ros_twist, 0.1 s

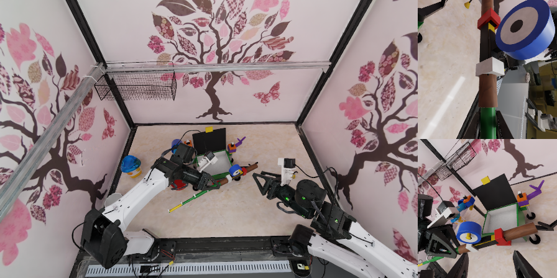R 190 -137 292, 78 58 -24, 38 -75 -54, 54. L 185 31 229, -15 -84 -51, -59 -34 73, 15. Camera -125 60 888, 64 -1 -77, -3 -100 -1

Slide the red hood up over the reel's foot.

right_twist: {linear: {x: 0.013, y: -0.042, z: -0.018}, angular: {x: 0.55, y: 0.37, z: 0.07}}
right_gripper: {position: 0.054}
left_twist: {linear: {x: 0.000, y: 0.000, z: 0.000}, angular: {x: 0.00, y: 0.00, z: 0.00}}
left_gripper: {position: 0.000}
